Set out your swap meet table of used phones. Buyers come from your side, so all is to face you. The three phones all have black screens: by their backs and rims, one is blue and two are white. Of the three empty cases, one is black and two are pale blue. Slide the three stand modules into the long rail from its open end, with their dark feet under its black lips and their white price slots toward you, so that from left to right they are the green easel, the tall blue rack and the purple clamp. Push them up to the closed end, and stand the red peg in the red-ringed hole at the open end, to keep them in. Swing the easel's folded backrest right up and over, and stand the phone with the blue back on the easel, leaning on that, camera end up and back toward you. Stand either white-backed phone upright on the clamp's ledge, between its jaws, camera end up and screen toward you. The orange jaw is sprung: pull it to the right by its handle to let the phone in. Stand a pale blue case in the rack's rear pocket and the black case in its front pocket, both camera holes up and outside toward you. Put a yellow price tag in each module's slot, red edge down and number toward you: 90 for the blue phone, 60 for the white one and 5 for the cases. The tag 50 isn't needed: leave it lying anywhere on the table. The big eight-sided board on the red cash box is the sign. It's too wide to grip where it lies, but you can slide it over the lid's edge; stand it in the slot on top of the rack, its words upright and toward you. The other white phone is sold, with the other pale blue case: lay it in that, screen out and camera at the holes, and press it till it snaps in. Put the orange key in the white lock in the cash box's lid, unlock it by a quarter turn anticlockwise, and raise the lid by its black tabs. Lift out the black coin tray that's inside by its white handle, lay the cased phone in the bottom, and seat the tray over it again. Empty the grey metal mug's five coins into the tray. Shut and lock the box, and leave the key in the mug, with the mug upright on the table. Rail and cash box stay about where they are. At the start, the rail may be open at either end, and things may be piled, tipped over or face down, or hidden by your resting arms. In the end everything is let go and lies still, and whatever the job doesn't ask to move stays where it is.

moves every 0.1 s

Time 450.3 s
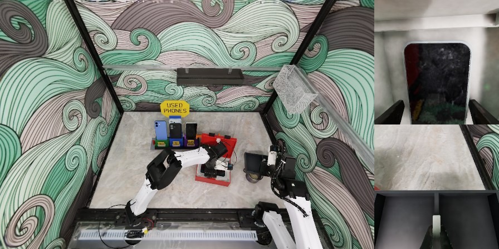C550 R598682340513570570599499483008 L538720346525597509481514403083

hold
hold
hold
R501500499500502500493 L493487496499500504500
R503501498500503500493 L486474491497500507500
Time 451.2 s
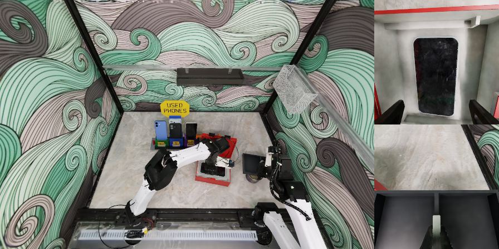C550 R593682338513570570598500482008 L536707345522597507482511402083

R489501486500511497493 L488444504502490484500
R490500487501512497493 L475453505500486481500
R489499489501512497493 L453464501498482481500
R487500492502513497493 L445469500496480481500
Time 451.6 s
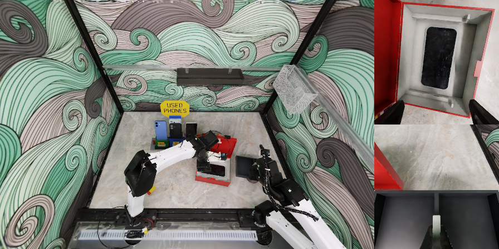C550 R583682334511570570599501483008 L524695344533594510499511401083

R479502495502512498493 L438473496496479481500
R473503498503511498493 L435473494496479481500
R459505505503509498493 L434476492497480482500
R448507511504507498493 L435478491497482482500
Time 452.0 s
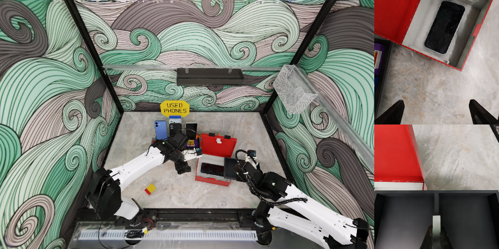C550 R567684333509573568599501485008 L498688341544588516526505404083

R444511521504506496493 L445482492498485485500
R444513529504504496493 L453487493499488488500
R453511532505504495493 L468492496500492492500
R460507531506503495493 L478497498500495495500
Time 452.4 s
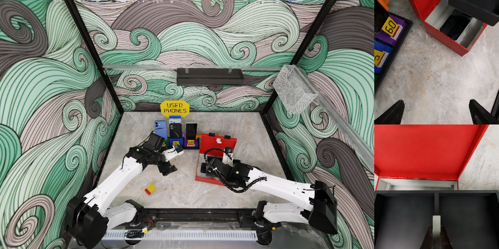C550 R546691341512575565599498485008 L481684340550583525544501410083

R473506527506503493493 L490499500500499497500
R483507522505503491493 L498499500
R497508516504503489493 L502499499
R505508512503503488493 L502499500
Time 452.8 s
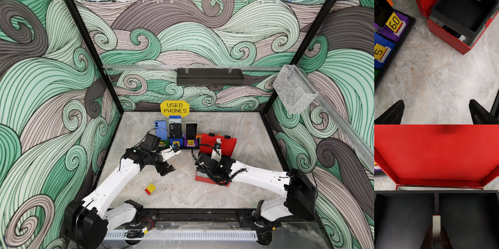C550 R536694347513575565599497484008 L479684340550582526546500411083

R512505507503502489493 L502499500
R514502504503502490493 L502499500
R514500503504502490493
R515500503504502490493
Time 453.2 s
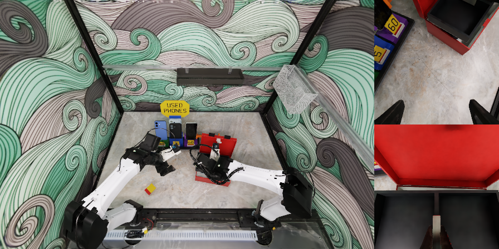C550 R535694348513575565599496484008 L479684340551582525544500410083

R515500503504502490493
R515500503503502490493
R514500502503501491493
R512500500502501492493
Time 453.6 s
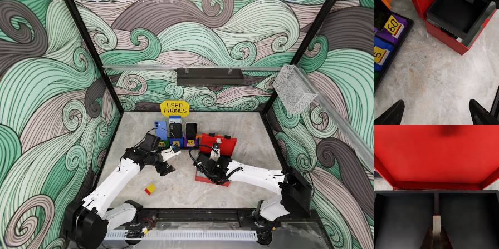C550 R536694348517572567598493483008 L479684340552582525543500410083

R509500499501500494493
R507502499500500496493
R504503499
R502503498
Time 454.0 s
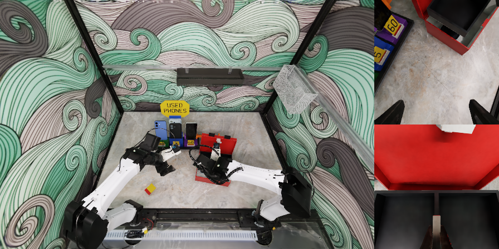C550 R538693349520571568598489482008 L479684340552582525543500410083

R502503498
R502503498
R501503499
R500502499
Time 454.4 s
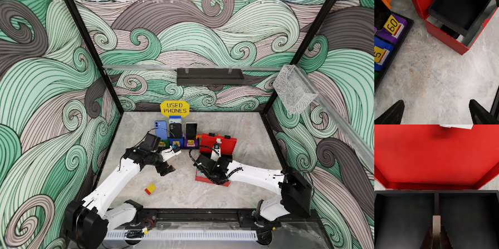C550 R539694348521571567598488482008 L479684340552582525543500410083

hold
hold
R497506501501500501493
R495511502503501501493
R495516502503501500493
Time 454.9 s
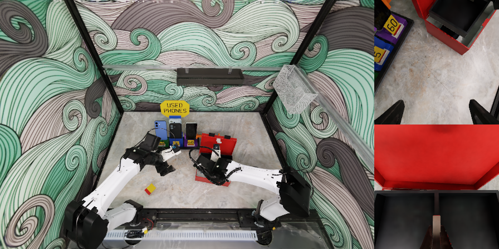C550 R539697348522571567598487482008 L479684340552582525543500410083

R496517503503502500493
R495509503503501502493
R491504504503501504493
R487501504503501505493
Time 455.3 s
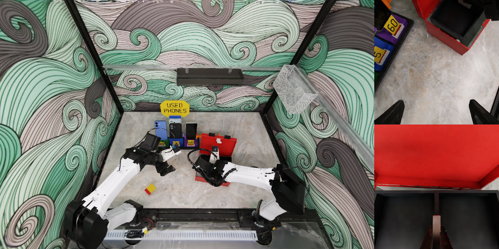C550 R539701348523570567597485482008 L479684340552582525543500410083

R488500504503501505493
R491499504503501506493
R491497505503501508493
R492498505503501510493
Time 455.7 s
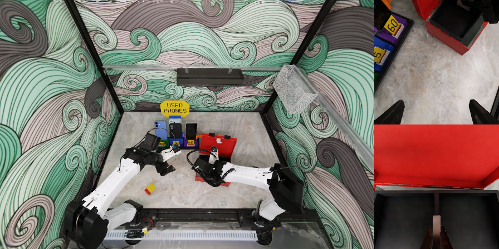C550 R538702349523570567597485482008 L479684340552582525543500410083

R492498505504501511493
R490498505504500513493
R489497505503500514493
R490496505503500514493
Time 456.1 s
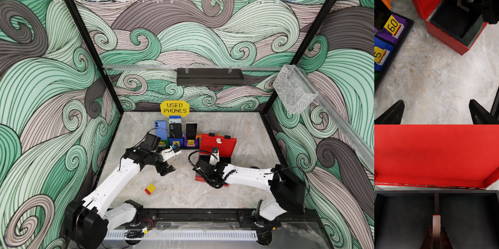C550 R539703349521569569598488483008 L479684340552582525543500410083

R491498505502501514493
R493501503501501513493
R495503502500502512493
R495504501499502511493
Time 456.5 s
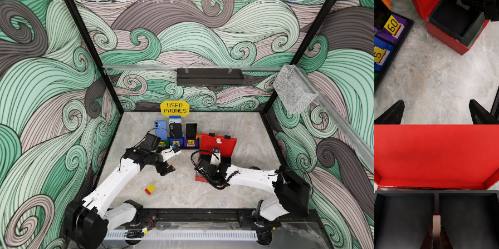C550 R539702349518568571598492483008 L479684340552582525543500410083

R495505502499502510493
R494506501498502509493
R494506501498502509493
R494506501498502509493
R494506501498502509493
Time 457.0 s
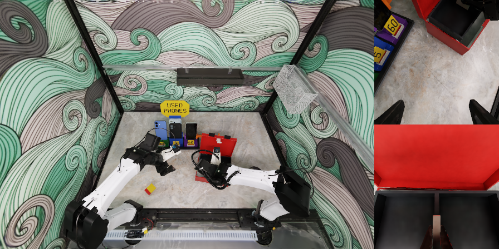C550 R539702349518568571598492483008 L479684340552582525543500410083

R494505500498501509493
R494505500498501508493
R494506500498501508493
R494506500498501508493
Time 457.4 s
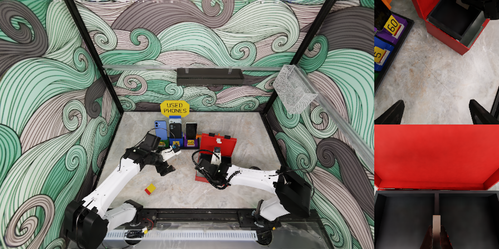C550 R539702349517568572598493483008 L479684340552582525543500410083

R493506499498501508493
R497505498497501504493
R500504496496502500493
R500502496496502498493
R500500496496502496493
R498498496497501495493
R496495497498501495493
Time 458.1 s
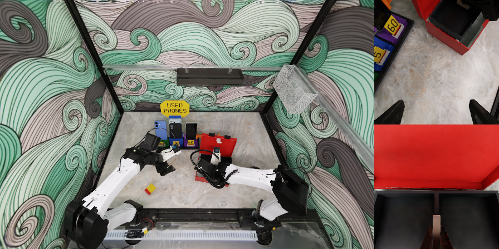C550 R540703349521569569598489481008 L479684340552582525543500410083

R494494499
R491493500500500499493
R490492501
R491491501
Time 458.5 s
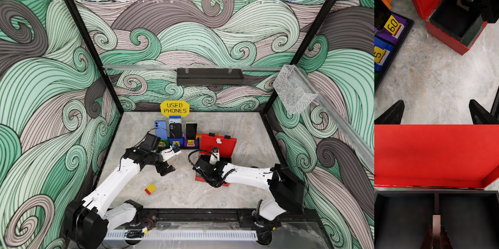C550 R539703349523569568597487481008 L479684340552582525543500410083

R492492501
R493492501
R493492501
R493492501
R493492502
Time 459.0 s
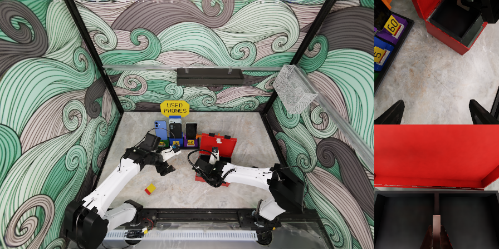C550 R539702349523570568597486481008 L479684340552582525543500410083

R493493502
R495495502
R496497502
R496498502502500502493
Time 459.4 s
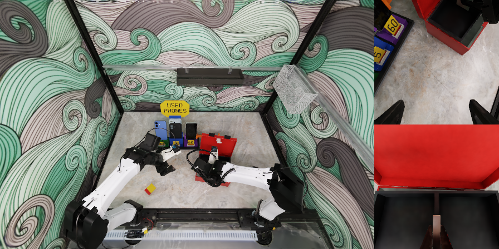C550 R537701349523569569597487481008 L479684340552582525543500410083

R498499501
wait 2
R499500501501500502493
R498499501502500503493
R498500501502499503493
R498500501502499504493
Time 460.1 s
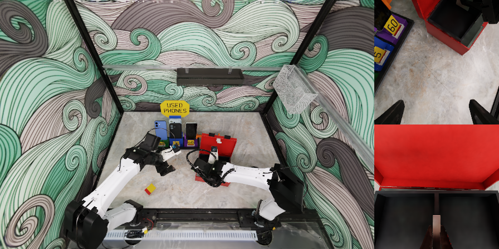C550 R537701349522569569597487481008 L479684340552582525543500410083

R497500501502499504493
R497500500502499505493
R497500500501499505493
R498500500501499505493
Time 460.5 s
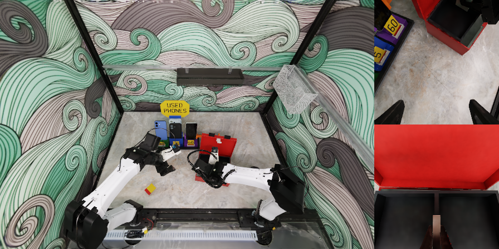C550 R537702349521568570598489481008 L479684340552582525543500410083

R498499501500500504493
R498499501500500504493
R498499501500500505493
R498500501500500505493
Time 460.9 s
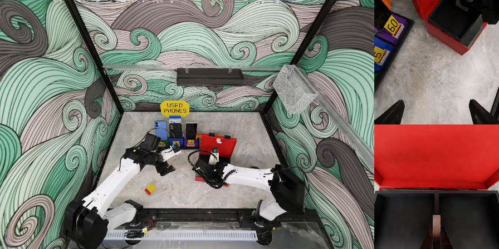C550 R537702349520568571598490481008 L479684340552582525543500410083

R498500501500499505493
R498500501500499505493
R497500500500499505493
R496500500499499504493
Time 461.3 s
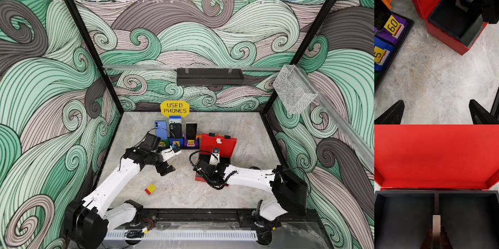C550 R537702349519567572598493481008 L479684340552582525543500410083

R497501500499499504493
R497501500499499504493
R497501500499499505493
R497501500499499504493
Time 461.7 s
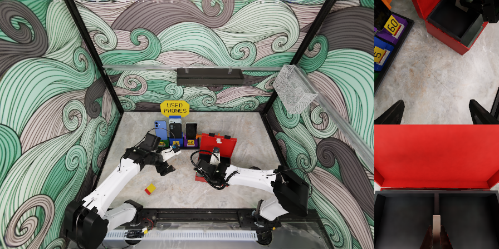C550 R538703349517568571598495481008 L479684340552582525543500410083

R497501500500499504493
R497501501500500503493
R498501501501500503493
R498501501501500503493
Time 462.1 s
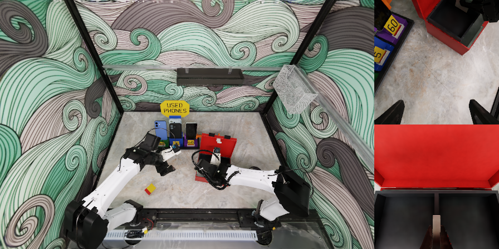C550 R538703349516568571598497481008 L479684340552582525543500410083

R499502501
R500502500
hold
hold
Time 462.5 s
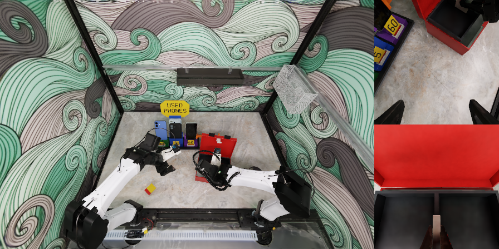C550 R538703349514568572598499481008 L479684340552582525543500410083

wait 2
R500500503
R501500505500499501493
R501502506
R500504505500500502493
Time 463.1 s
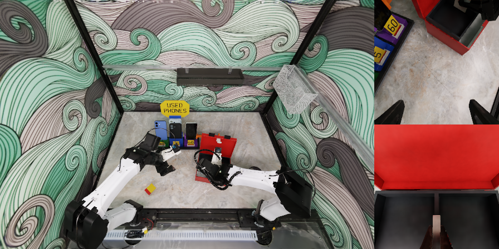C550 R538704350513568572598501481008 L479684340552582525543500410083

R499507503
R498509501
R498509500
R499511499
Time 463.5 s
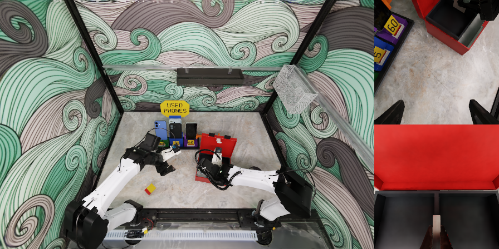C550 R538704351512568572598502481008 L479684340552582525543500410083

R500513499499500499493
R501515498499500498493
R502514498498500497493
R502512499498500497493
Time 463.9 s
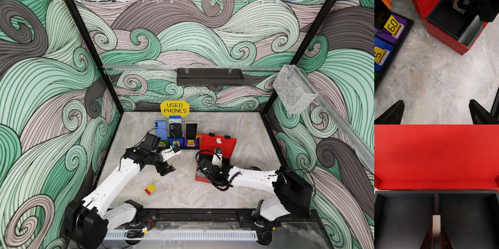C550 R538705351512568573598503482008 L479684340552582525543500410083

R502511499498500497493
R502511499498500497493
R502511499498500497493
R502511499498500496493
R502509499498500497493
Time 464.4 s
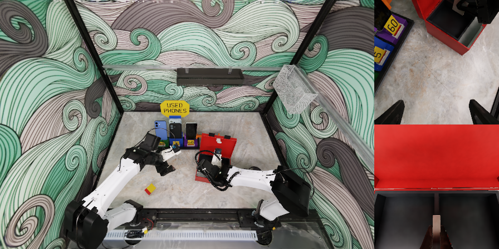C550 R538707351512568572598502482008 L479684340552582525543500410083

R502506499
R503502499
R503502498
R502501498
R502501498
R503501499
R502501499
R502501499
R502501498
R502501499
R502501499
R502501499
R502501499
R502501499
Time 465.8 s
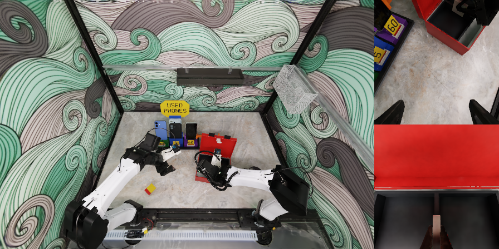C550 R538708351512569572598501482008 L479684340552582525543500410083

R502500499
R502500499
R502500499
R502500499
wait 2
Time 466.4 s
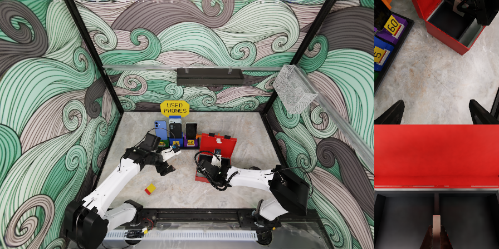C550 R539708350513569571598500482008 L479684340552582525543500410083

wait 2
R500500500501500500516
R500500500501500500516
R501500500500500500513
hold
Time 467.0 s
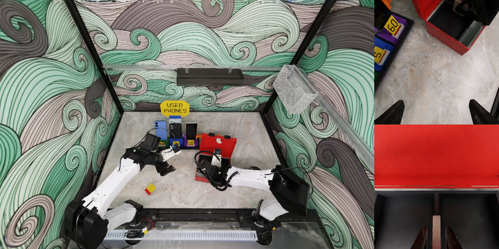C550 R539708350513569571598500482022 L479684340552582525543500410083

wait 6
R507491489498501496500
R513482478496502493500
R515471476493500492500
R515462481492499494500
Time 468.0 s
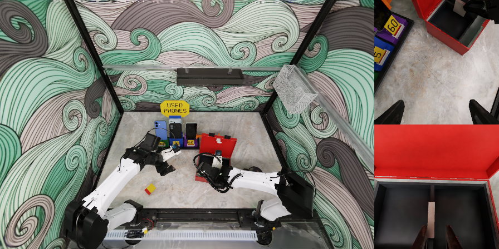C550 R540703345514571569599496483023 L479684340552582525543500410082

R533459495486498495500 L500500503501498500500
R548460504480496495500 L500499506502496501500
R558457514479495498500 L516498511505494500500
R555455516481491501500 L531497515508492500500
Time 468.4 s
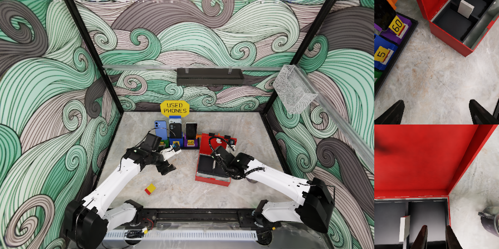C550 R557688350518578560597494478023 L481684341550582528546503411082

R550454517486488503500 L559497513511493498500
R547453520490486505500 L575497513513493496500
R546451524496486505500 L587496510514494492500
R545450529501486504500 L590492510514494488500
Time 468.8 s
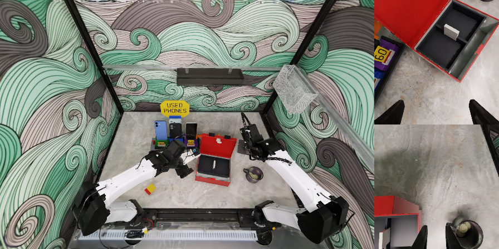C550 R578672359516582555597496478023 L506687339551579533542510410082

R537456530503488503500 L591490509513494483505
R528462531504490503500 L592489507511495480505
R516474530502491502500 L591492506509496479500
R510482527502493503500 L591494504508497479500
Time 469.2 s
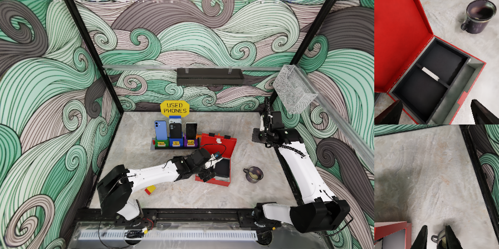C550 R591661368515580558598497479023 L534690338561570538543511410087

R505485527502494503500 L590497502507497479500
R505485528503495503500 L588499500507498478500
R502485529503496503500 L584502499505498479500
R500487527503497503500 L580503499504499480500
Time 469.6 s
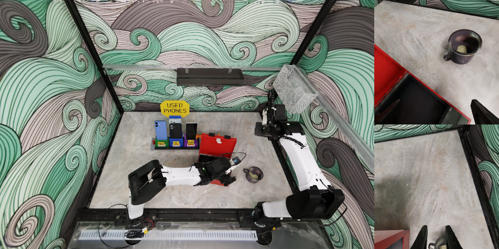C550 R595659376514580558598498479023 L561697336570560539543508410087

R497489519503497503500 L567501500503499483505
R496491512503497503500 L556499499503499486505
R496492507503497503500 L542496499502499488500
R496492507503497503500 L536495499502499489500
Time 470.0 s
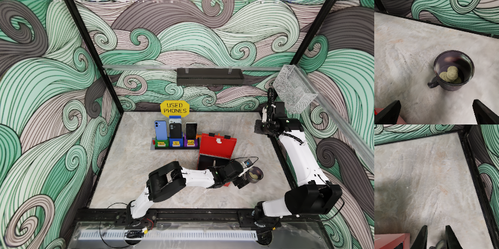C550 R595659378514580558598498479023 L578700336576552539543505410091

R495492507503497503500 L531497499501499490500
R495492507503497503500 L531500499501499491500
R496493506503497502500 L531502497501500492500
R497496505502498501500 L531503496501500492500
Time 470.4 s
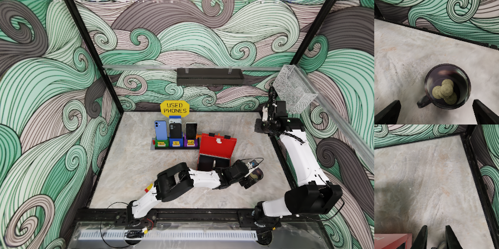C550 R594657379512579560598500481023 L587701336579547539543502410091

R498499504 L528501496501500492500
R499499504 L525498497501500493500
R500498503 L517496498501500494500
R500498502 L510495498502500495500
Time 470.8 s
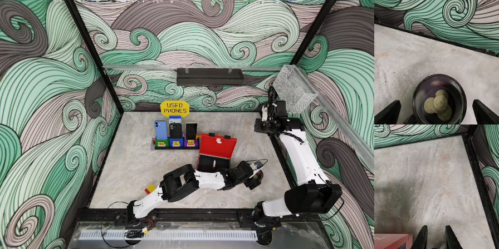C550 R594657379511579560598500482023 L593702336581544538542501409091

R500498501 L506496498501499496500
L505497498501499497500
L504498498501500497500
L504498497501500497500
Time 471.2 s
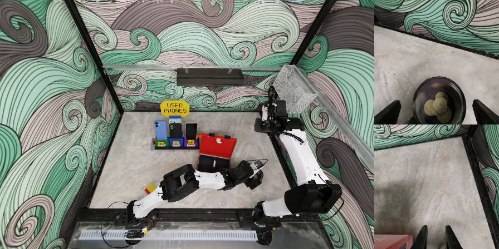C550 R594657380511579561598500482023 L593702336582543539543500410091

L503499497
L502500498
hold
hold
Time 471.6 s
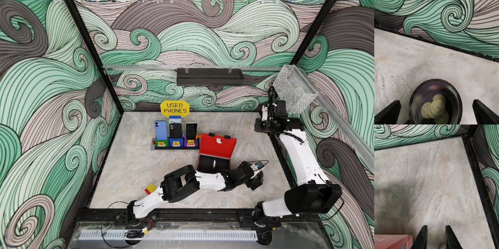C550 R594657380511579561598500482023 L594701335583541539542500409091

hold
L499502501
L499502500
L499503500
L499502501
L499502500
L499502500
L499502500
L499502500
L499502500
L499502500
L499502500
L499502500
L499502500
L499502500
L500504496500509503500
L500507492499518504500
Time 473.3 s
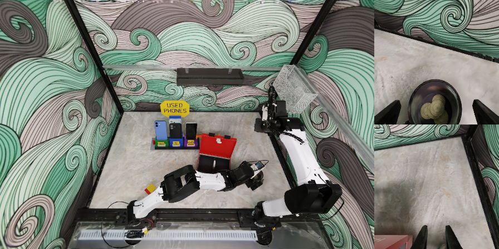C550 R594657380511579561598500482023 L595701334584541536540500408091

L500509490499523506500
L497511494499524507500
L496510495500524507500
L498508492500524506500
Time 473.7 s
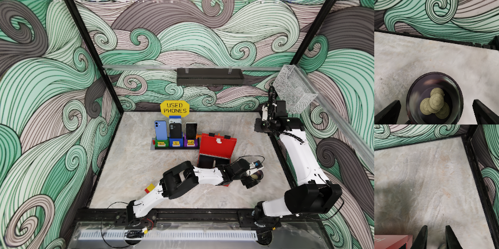C550 R594657380511579561598500482023 L593705335586547520522500403091

L500504490499525505500
L501501490499526505500
L500498493499525504500
L499498495499524503500
